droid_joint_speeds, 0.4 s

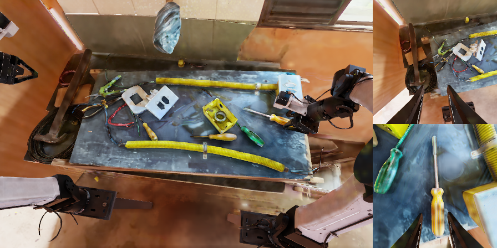R joints -18 110 70 -52 -23 -91, 338 -336 34, 10 38 -92, 96 -29 -1, 48. L joints 31 83 92 -78 18 37, 289 412 261, 44 -8 -89, -17 -99 1, 44. Camera 30 -72 638, 39 11 -91, 14 -99 -6

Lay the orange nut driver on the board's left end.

[0.00, 0.04, -0.04, 0.08, 0.00, 0.00, 0.50, 0.00, 0.00, 0.00, 0.00, 0.00, 0.00, 0.52]
